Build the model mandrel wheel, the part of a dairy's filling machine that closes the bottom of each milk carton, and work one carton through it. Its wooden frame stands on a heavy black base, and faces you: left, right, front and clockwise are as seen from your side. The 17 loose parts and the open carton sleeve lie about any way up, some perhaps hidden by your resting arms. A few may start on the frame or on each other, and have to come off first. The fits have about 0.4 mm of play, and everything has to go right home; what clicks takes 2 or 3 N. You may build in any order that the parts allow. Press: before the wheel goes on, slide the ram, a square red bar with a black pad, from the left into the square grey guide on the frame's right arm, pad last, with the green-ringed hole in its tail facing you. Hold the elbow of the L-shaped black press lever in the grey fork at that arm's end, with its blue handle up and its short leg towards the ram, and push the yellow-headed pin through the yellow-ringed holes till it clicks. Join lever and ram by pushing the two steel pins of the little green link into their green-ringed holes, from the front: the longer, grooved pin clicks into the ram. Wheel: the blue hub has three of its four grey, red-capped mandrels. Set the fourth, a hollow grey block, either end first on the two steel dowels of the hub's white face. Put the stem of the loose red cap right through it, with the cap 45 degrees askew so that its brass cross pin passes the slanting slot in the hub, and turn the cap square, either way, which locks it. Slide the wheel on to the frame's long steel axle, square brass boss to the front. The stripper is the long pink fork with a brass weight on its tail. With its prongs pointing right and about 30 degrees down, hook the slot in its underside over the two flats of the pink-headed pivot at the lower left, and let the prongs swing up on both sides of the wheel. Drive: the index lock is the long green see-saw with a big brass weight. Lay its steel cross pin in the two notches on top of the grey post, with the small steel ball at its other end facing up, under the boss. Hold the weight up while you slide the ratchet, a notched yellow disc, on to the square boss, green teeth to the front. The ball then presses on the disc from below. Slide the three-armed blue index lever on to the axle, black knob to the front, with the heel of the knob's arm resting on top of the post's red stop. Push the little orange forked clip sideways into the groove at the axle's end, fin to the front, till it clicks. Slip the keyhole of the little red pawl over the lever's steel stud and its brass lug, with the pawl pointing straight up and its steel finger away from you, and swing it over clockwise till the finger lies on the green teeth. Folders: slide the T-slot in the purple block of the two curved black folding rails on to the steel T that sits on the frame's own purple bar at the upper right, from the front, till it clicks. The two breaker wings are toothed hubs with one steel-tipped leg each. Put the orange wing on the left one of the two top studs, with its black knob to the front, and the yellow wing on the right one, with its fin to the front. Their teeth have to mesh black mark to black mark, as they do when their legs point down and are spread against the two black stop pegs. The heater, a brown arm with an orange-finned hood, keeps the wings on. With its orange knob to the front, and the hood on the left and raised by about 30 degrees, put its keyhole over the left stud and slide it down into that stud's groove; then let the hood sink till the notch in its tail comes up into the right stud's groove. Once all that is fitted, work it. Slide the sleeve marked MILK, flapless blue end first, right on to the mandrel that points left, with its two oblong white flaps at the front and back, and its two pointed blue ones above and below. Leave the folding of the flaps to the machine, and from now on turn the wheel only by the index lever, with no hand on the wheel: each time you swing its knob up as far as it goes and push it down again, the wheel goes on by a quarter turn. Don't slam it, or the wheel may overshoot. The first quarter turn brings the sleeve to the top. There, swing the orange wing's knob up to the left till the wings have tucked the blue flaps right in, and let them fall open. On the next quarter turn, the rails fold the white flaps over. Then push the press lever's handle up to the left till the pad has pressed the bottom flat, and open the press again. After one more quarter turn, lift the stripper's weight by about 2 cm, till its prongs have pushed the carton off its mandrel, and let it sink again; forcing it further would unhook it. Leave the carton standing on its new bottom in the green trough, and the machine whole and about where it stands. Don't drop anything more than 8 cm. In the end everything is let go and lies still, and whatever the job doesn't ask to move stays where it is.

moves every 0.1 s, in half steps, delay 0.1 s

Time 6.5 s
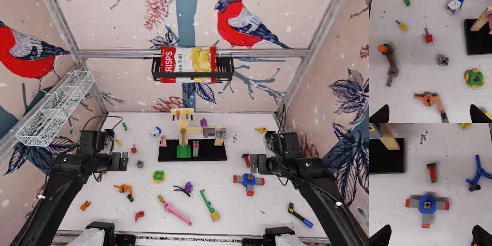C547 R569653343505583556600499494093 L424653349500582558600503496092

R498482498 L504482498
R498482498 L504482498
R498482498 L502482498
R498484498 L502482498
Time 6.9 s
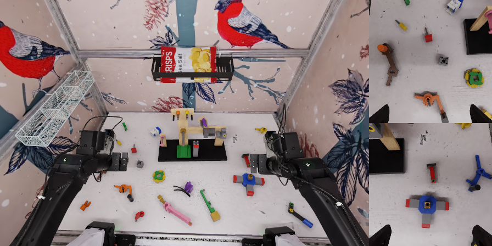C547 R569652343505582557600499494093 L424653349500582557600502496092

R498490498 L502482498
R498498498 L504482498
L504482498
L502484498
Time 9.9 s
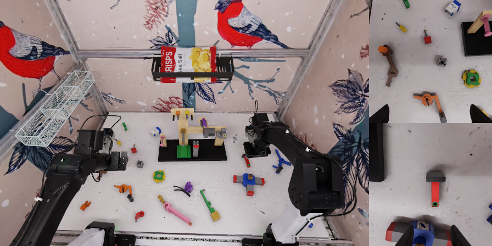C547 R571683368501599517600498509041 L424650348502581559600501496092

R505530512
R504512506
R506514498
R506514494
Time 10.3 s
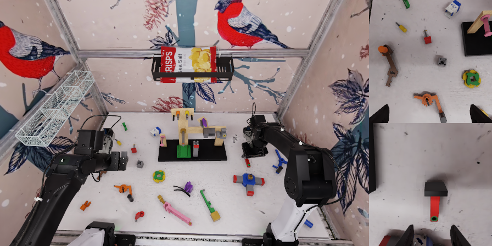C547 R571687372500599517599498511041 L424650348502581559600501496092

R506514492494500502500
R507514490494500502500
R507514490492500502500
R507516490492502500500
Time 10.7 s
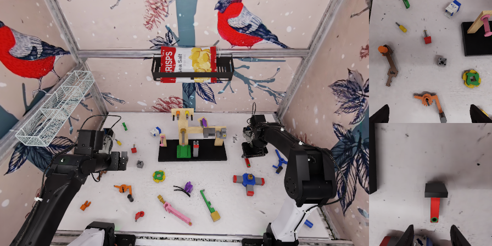C547 R571687372499598517599499511041 L424650348502581559600501496092

R505514490492502500500
R505514490492502500500
R505514490492502500500
R505514490492502500500
R505516490492502500500
R505514490494502500500
R506510492
R506506492
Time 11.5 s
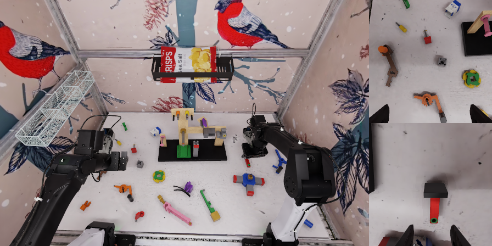C547 R571688372499599516599499511041 L424650348502581559600501496092

R504506492
R504506492
R504506492
R504506492
R504506492
R504506492
R504506492
R502506492
R500504494
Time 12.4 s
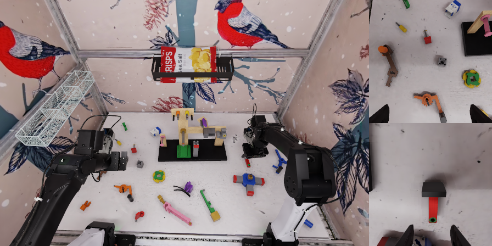C547 R572688371500599516599499510041 L424650348502581559600501496092

R500502496
hold
R500508502
R500516508
R501530512
R501538516
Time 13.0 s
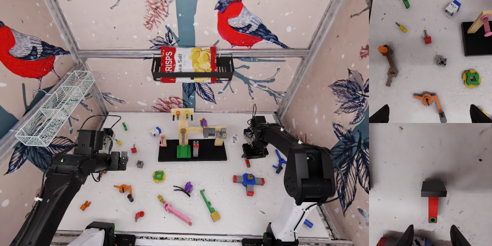C547 R572690371499599514599499510041 L424650348502581559600501496092

R501538516
R501526514
R501522512
R501518512
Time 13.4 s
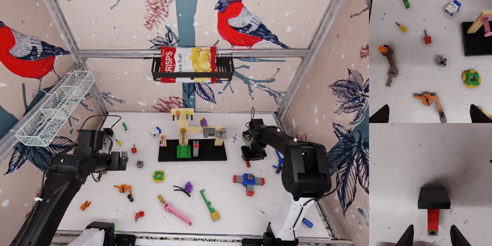C547 R572695372500599513599499510041 L424650348502581559600501496092

R501520510
R498522508
R498520508
R498518506
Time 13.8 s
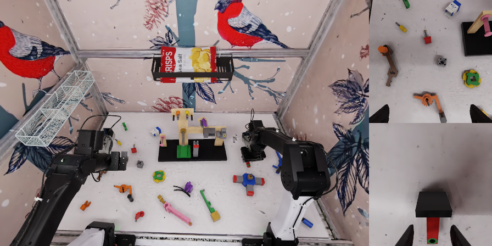C547 R572698372500599514600499510041 L424650348502581559600501496092

R498516506500500502500
R498512506
R498508506
R498502506
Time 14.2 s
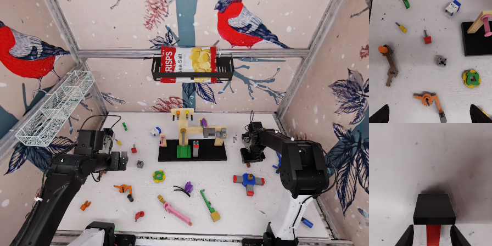C547 R572700372499599513600499510041 L424650348502581559600501496092

R498500508
R498500508
R498500508
R498500508
R498500508
R498500508
R500500506
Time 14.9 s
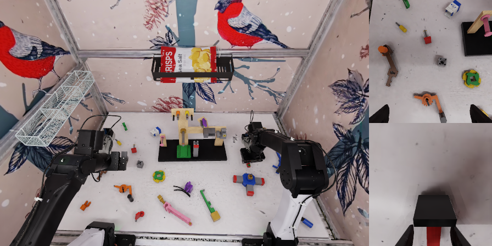C547 R572700372499599513600500510041 L424650348502581559600501496092

R500498504
R500498504
R500496504
R500496504
R500496502
R500496502
R500498502
hold
R500496502
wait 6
R500498502502500500466
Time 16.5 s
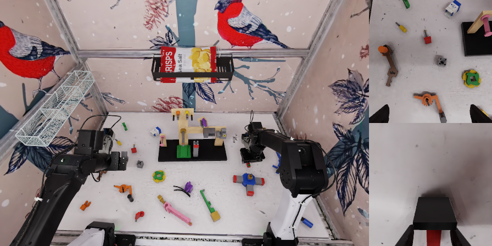C547 R572700372499599513600500510041 L424650348502581559600501496092

R500498502502498500466
R500498502502498500483
R500498502502498500494
R500498502502500500493
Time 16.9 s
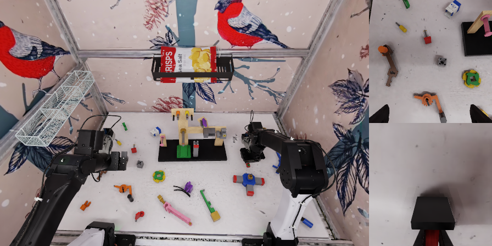C547 R572700373499599513600500510014 L424650348502581559600501496092

R500498502502500500493
hold
hold
hold
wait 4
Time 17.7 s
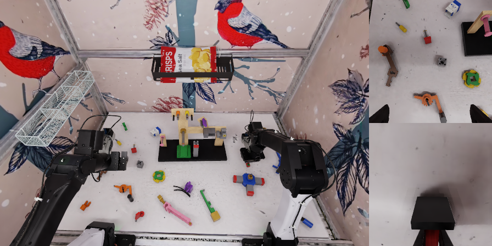C547 R572700373499599514600500510014 L424650348502581559600501496092

R500490494498500500490
R499482488496500498490
R499456480494500498490
R501428474494500498490
R500392456
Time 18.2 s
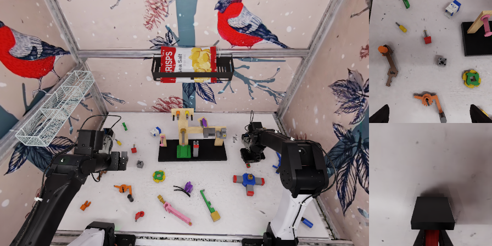C547 R572699371499599511600500510014 L424650348502581559600501496092

R501368438
R500362418502494496490
R499368406502490494490
R488392427505470484490
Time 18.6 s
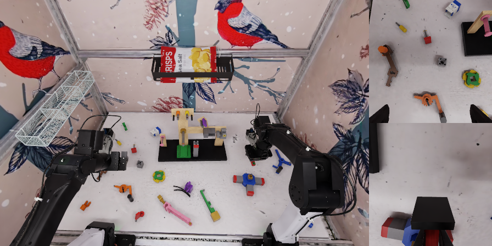C547 R572681363498599514599500511014 L424650348502581559600501496092

R477412449511454473490
R455432480516432461490 L504502500498500498500
R442440501522418455490 L508504498498500494500
R437440511525412451490 L540506492485502477482
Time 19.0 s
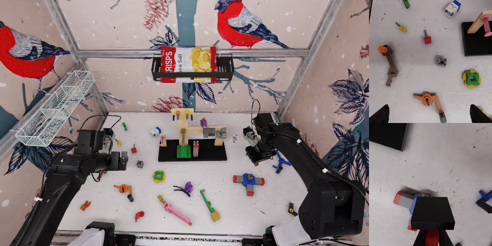C547 R566668356504598522594489534014 L425650348502581559600501496092

R439434517531412448490 L569508486474502459482
R435426517537412446490 L613506478453504440469
R433418518539412446490 L643508470436504425478
R427414514543416446490 L656504456418500422467
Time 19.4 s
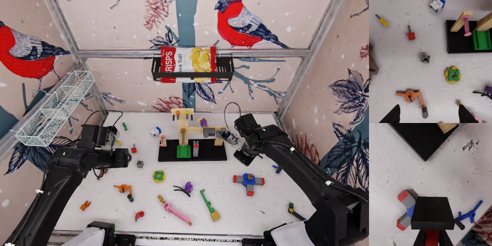C547 R553660355510592538563465569014 L435649348518585550598482494060

R423412512547418445490 L657494440408494423478
R410420509553420445490 L652480426400490429482
R400430505557424447490 L646468420394486435493
R389456492559426447490 L636462421389484446500
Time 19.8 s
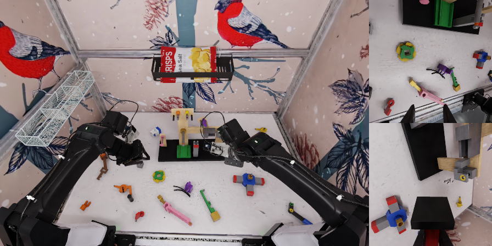C547 R538651354507580560515440578014 L458647344549586515586449509029

R383470484561430447490 L628458425385484454500
R380474464565434450490 L615470434400488467500
R379466450570436454490 L601484443415490476500
R392462432570442462490 L571500448439494487500
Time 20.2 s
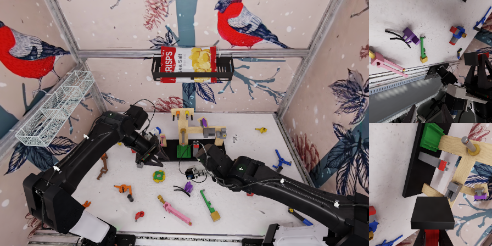C547 R518652347494563577464426557014 L478643338567572482573442538028

R404462419568446468490 L548510455458496494500
R434466429555462479490 L526508471474496497500
R457468446541474488490 L513512479480498499500
R483464477528492499490 L505510486484498499500
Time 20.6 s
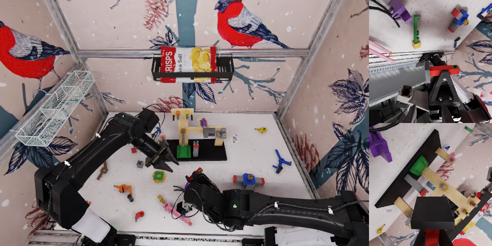C547 R502654332474545585436426520014 L485643333570566471570447548028

R498464496520502505490 L501510486486500501500
R502468506514506507490 L501510484486500501500
R502474504512506507490 L501512484486500501500
R502478502510504505490 L501512484486500501500
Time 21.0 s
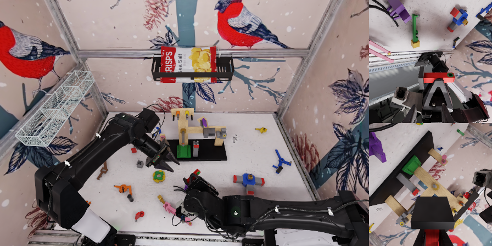C547 R501652330472540587434426512014 L486642333570565471569447549028

R504480502508504506490 L499512484488500501500
R502480502506504506490 L499510484488500501500
R502480502506506506490 L499510484488500501500
R502482502506506506490 L499508484488502501500
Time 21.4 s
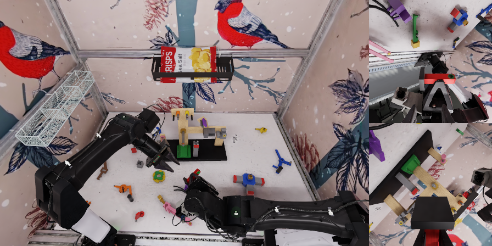C547 R501652330472539588434426512014 L486643334570565471569447549027

R502482502506506506490 L499508484488502501500
R502482502506504506490 L499508484488502501500
R502482502506504506490 L499508484488502501500
R502482502506504506490 L499508484488502501500
R502482502506506506490 L499508486490500501500
R502482502506506506490 L499510486490500503500
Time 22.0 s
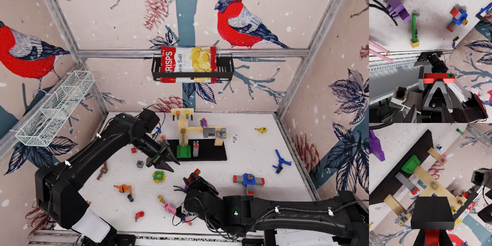C547 R501652330472539588434426511014 L486643333571564471569447549027

R502484502506504506490 L499510486490500503500
R500484500504504506490 L499508486490502503500
R500484500504504506490 L499508486490502501500
R500486500504504506490 L499508486490502501500
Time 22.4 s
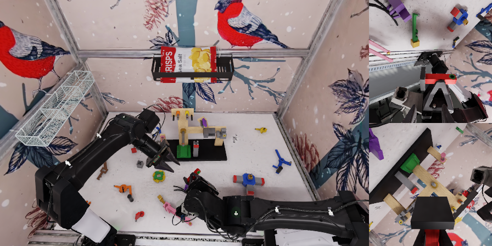C547 R501651330472538588434426511014 L486643333571564471569447550027

R500486500504504506490 L499508488490500503500
R500486500504504506490 L499508488490500503500
R500486500504504506490 L499508488492500502500
R500486500504504506490 L499508488492502502500
R500486500504502506490 L499510488492502502500
R500490502502502506490 L499508488492502502500
R500492502 L499508488492500502500
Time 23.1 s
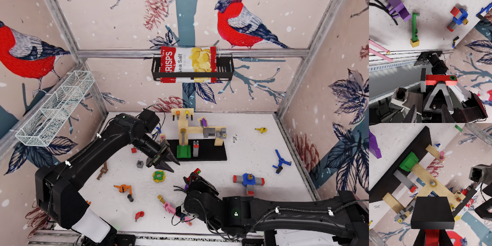C547 R501650330473536589435425511014 L486643333571564471569447550027

R500496500 L499508488492500502500
L499508488492500502500
L499510488492502502500
L497510486492502502500
L499508488492502502500
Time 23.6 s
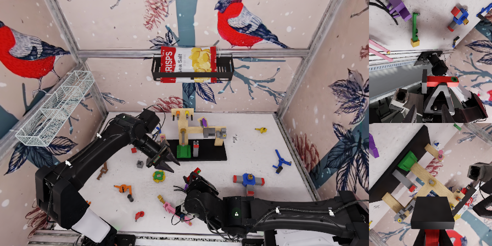C547 R501650330473536589435424511014 L486643333571564470569447550027

L499508490492500502500
L499506490492500500500
L497506490492500500500
L497506490494500500500
L500504492494500500500
L500504492494500500500
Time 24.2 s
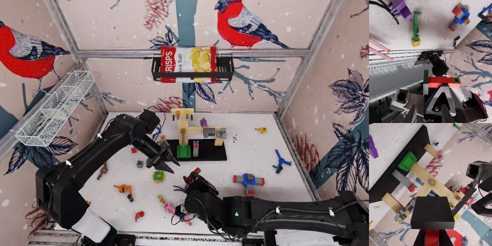C547 R501650330473535589436424511014 L486643333570564470569448550027

L500502492
L500502492
L500502492
L500502492
L500502492
L500502492
L500502494
L500500496
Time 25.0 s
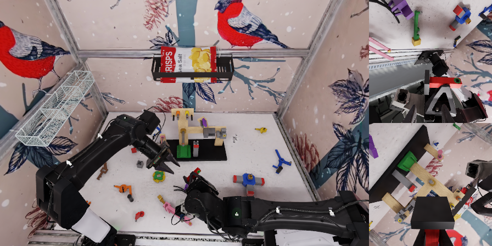C547 R501650330473535589436424511014 L486644332571564469569449551027

hold
hold
hold
L498500496
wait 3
L506506498502504500500
L512512499506506500500
L522522495508508498500
L528528495510508497500
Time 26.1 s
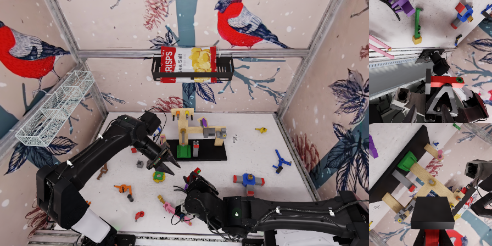C547 R501650330473535589436424511014 L487644331570563467570449551027

L528528499510506497500
L522516505512502497500
L519512509510500497500
L514510507508498500500
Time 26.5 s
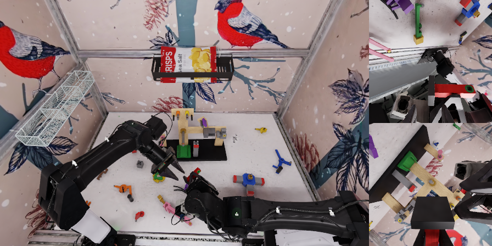C547 R501650330473535589436424511014 L490648328569563464572449547027

L514510505508500500500
L512512503508500500500
L512510503508500500500
L508510504508498502500
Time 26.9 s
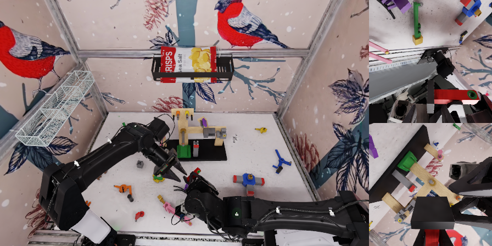C547 R501650330473535589436424511014 L492650327569563464572448547027

L508508504508498502500
L504504506508498502500
L502502508508498500500
L503500510508498500500
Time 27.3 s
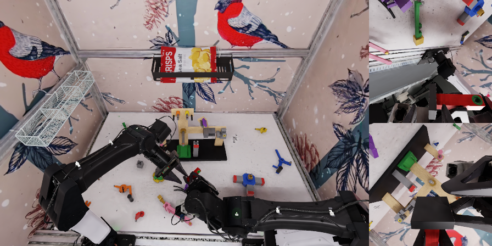C547 R501650330473536589436424511014 L493651326569563464572449547027

L502502508508500500500
L502500508508500500500
L502500508508500500500
L502500508508498500500
L502502508508498500500
L503502510508500500500
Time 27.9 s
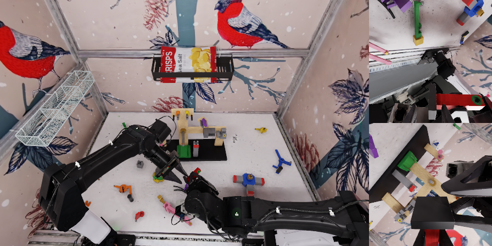C547 R501650330473535589436424511014 L493651326569563464572449547027

L502502508508500502500
L502500508506500502500
L502500508506500502500
L502500508506500502500
L503500510508500502500
L503500510508500502500
L503500510508500502500
L503500510508500502500
L503500510508500502500
L502500508506500502500
L502500508
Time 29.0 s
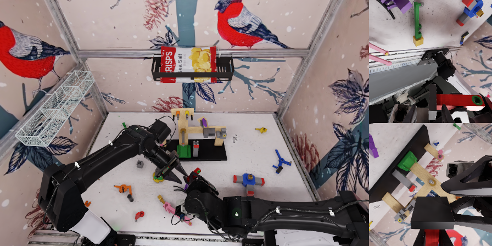C547 R501650330473536589436424511014 L493652326568564465572448547027

L502500506
L502498506
L502498506
L502498506
L502498506
L502498506
L502498504
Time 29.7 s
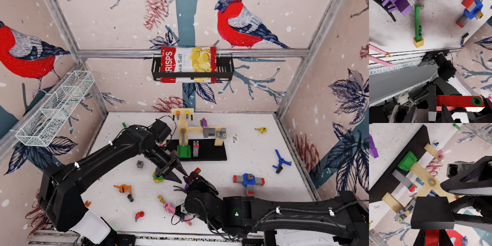C547 R501650330473535589436424511014 L493652327568565465572448546027

hold
hold
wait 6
L500502502500500498473
L500502500500500498473
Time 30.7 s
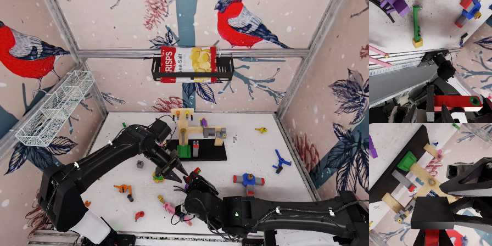C547 R501650330472535589436423511014 L493651327568565466572448545019

L500502500500500500489
L498502500500500500493
L498502500500500500493
L498502500500500500493
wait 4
R502500502500500498514
hold
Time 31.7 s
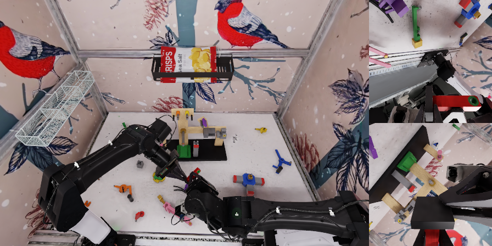C547 R501650330472535589436424511014 L494651327569564466572447545008

R504502502500502498516
R506502500500502498505
R513502487500504496500
R523500475498506494500
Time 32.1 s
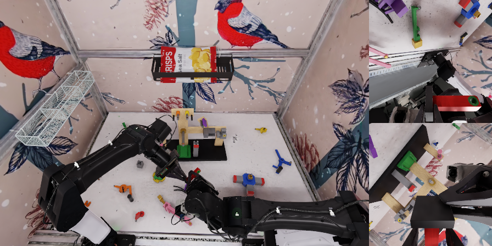C547 R501650330473535590436424511030 L494651327569564466572447544008

R528490456494506500500 L500508504504500504493
R533478448490510507500 L501514510510500505493
R542468464481520523507 L503534528531502512493
R553468483472530534507 L508550542547504518493
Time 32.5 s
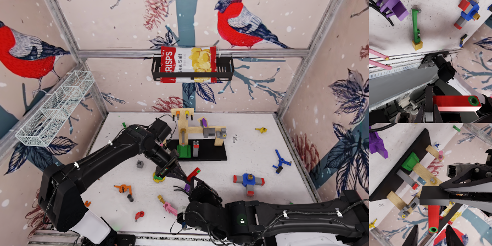C547 R503647323472537589438423513032 L493652328568566468573446543008

R572472506464544542510 L513560551563508523493
R583474514458552548506 L515562563573508526493
R593476513455560552509 L518554573577506526493
R600480507451562555506 L518546579579504526493
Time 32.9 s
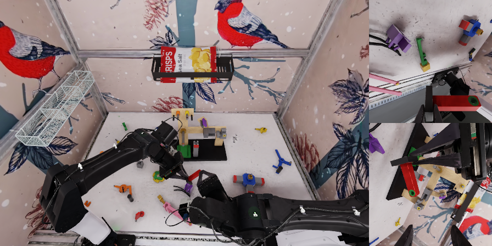C547 R511639323480544588463414535043 L495661333559580485580445524008

R610482496451568557509 L519532585579502524493
R620482490451572559506 L519524587581500524493
R614496490451576561509 L519510587581498524493
R604510493451578561506 L519500587581496522493
